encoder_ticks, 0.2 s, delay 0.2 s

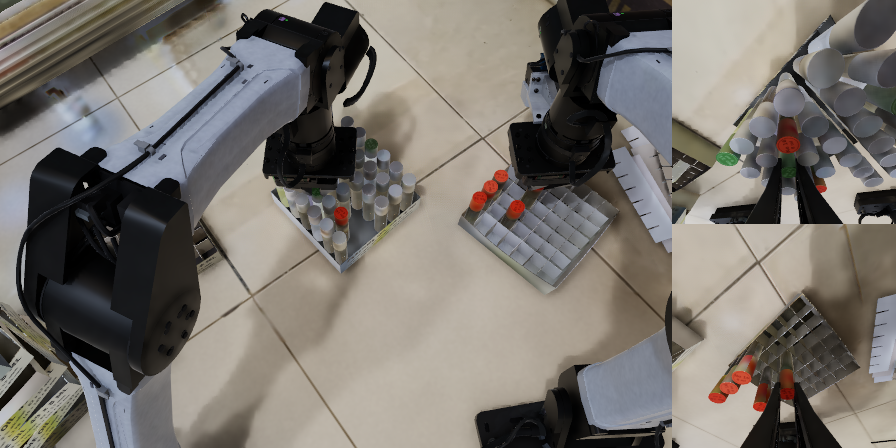R joints -6 93 66 -62 1 0, 282 -263 93, 2 -2 -100, -12 -99 1, 15. L joints -34 120 99 -70 1 -22, 327 7 87, -2 1 -100, -22 -98 0, 15. Camera 6 0 705, 40 -1 -92, -15 -99 -5
1975,3105,2797,1343,2058,2053,15,1660,3408,3172,1247,2055,1803,15

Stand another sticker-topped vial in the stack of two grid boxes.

1975,3106,2794,1345,2058,2053,29,1659,3406,3180,1235,2055,1802,10
